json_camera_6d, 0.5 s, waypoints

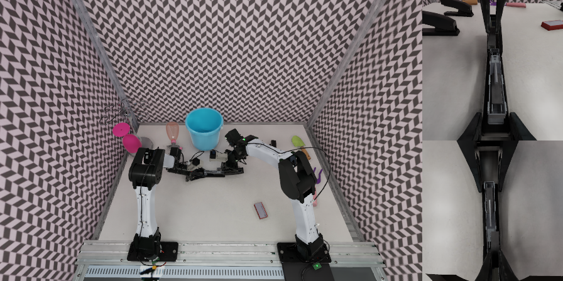R 61 140 939, -45 55 70, 4 -77 63, 9. L -41 180 983, 93 24 27, -1 76 -65, 31. Camera 885, -2 -64 -77
{"right": {"position": [0.061, 0.140, 0.939], "rotation": [-0.890, -0.313, -0.331, 0.036, -0.773, 0.633], "gripper": 0.009}, "left": {"position": [-0.041, 0.180, 0.983], "rotation": [0.363, -0.602, -0.711, -0.008, 0.762, -0.648], "gripper": 0.031}}

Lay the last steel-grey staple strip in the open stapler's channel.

{"right": {"position": [0.051, 0.144, 0.940], "rotation": [-0.873, -0.320, -0.368, 0.013, -0.769, 0.640], "gripper": 0.003}, "left": {"position": [-0.041, 0.179, 0.983], "rotation": [0.370, -0.602, -0.708, -0.008, 0.760, -0.650], "gripper": 0.019}}
